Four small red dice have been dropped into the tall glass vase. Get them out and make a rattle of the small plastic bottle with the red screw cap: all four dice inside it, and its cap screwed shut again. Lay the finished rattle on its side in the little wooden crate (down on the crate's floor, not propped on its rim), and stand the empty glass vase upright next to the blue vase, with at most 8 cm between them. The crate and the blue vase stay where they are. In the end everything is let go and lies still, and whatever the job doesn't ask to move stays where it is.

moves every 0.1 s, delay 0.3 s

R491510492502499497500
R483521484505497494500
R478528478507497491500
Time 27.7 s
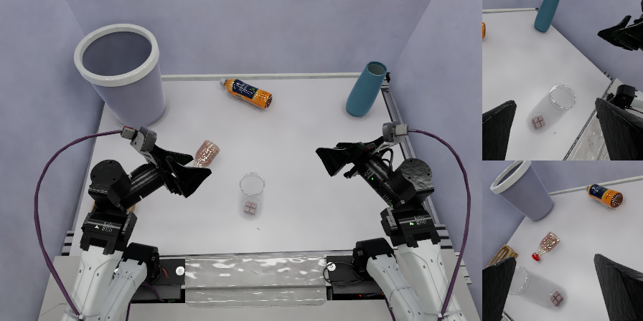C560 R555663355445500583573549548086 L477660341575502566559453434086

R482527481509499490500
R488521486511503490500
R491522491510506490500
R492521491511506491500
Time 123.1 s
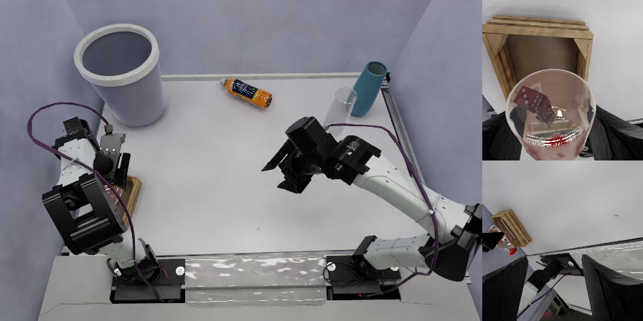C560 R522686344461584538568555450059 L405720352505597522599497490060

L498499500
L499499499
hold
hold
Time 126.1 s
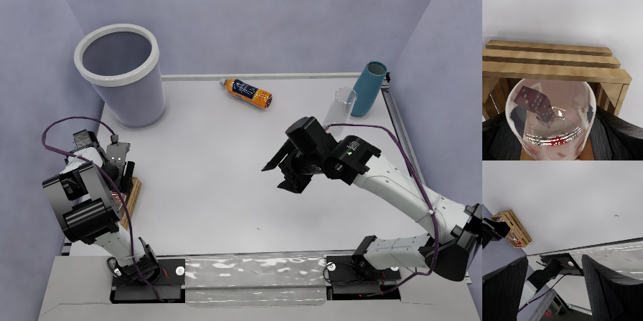C560 R522686344461584538568555450059 L402736353502597523599500489060

L501500500500500499514
L501500500500500499506
hold
L501499501501500500495
L502499501
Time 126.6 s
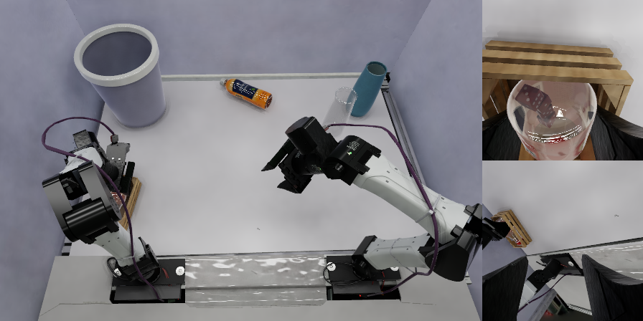C560 R522686344461584538568555450059 L402736353503597523599500489070

L502499501
L502499501
L501493499
L500486497
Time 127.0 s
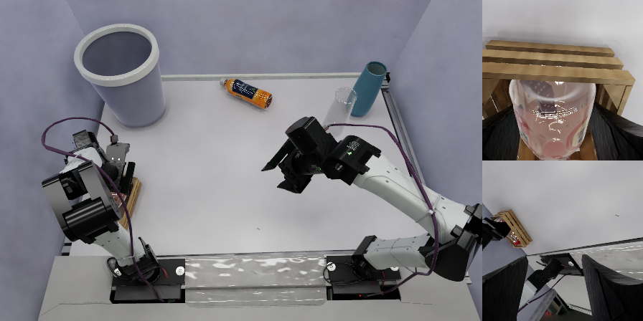C560 R522686344461583538567555450059 L402736353503597523599500489066

L500480495
L500473494
L499461492
L497451491
L497438489
L498430484
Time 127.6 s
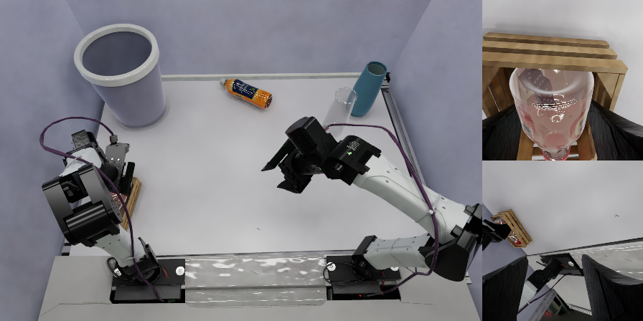C560 R522686344461583538567555450059 L403733351503597523599499490066

L501448485
L504469486497501498500
L506488487496502497500
L505495490496501498500
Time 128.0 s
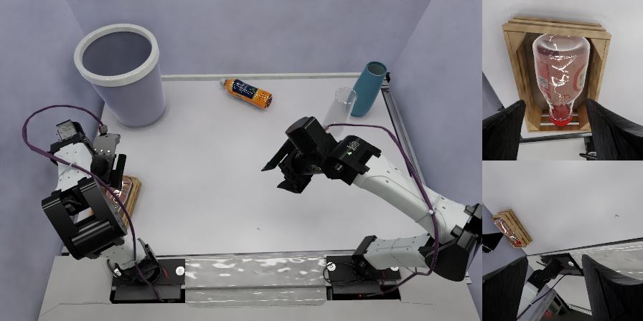C560 R522686344461583538567555450059 L400715351500596527600502490066

L502494495
L500494498
L499494499
L498494501
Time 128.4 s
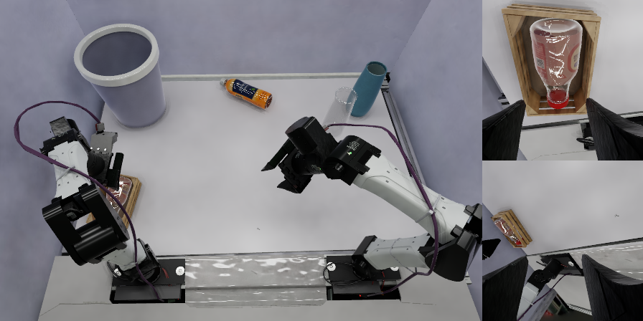C560 R522686344461583538567555450059 L402713348503597524599500489066

L498496501
L499498500
hold
hold
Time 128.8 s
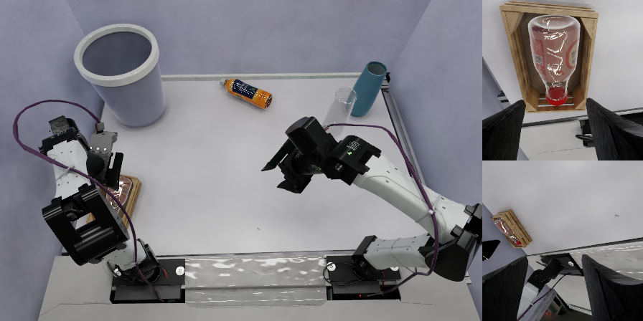C560 R522686344461583538567555450059 L402712348503597523599499489066

hold
hold
hold
hold
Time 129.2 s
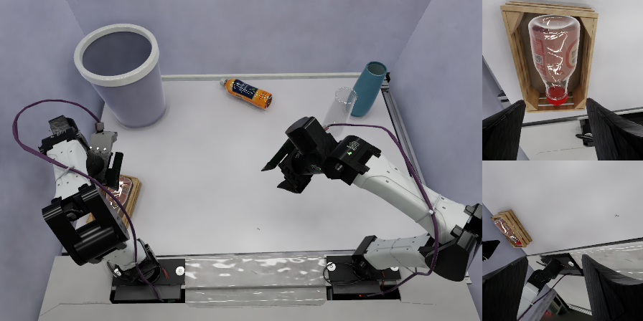C560 R522686344461583538567555450059 L402712348503597523599499489066

hold
hold
hold
hold
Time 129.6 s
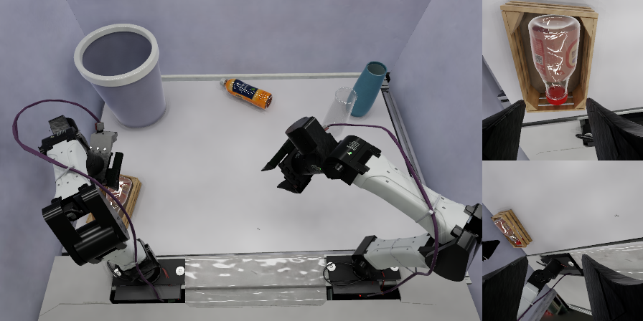C560 R522686344461583538567555450059 L402712348503597523599499489066

hold
hold
hold
hold
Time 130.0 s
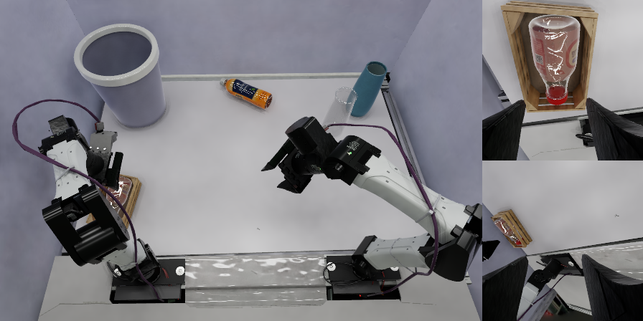C560 R522686344461583538567555450059 L402712348503597524599499489066

done
